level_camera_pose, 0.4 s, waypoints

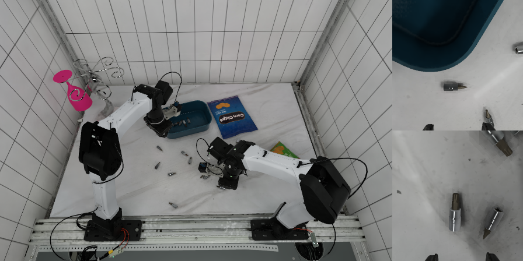R 112 852 339, -8 100 2, 27 0 96, 35. L -147 791 534, 4 100 7, 72 2 -69, 35. Camera 909, 0 82 57, 100 1 0
R528713335492600502527500596035 L463698384504600507572502431035

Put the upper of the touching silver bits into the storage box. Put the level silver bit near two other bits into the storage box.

R527714333491600499526504597035 L456706360504600507584500446035
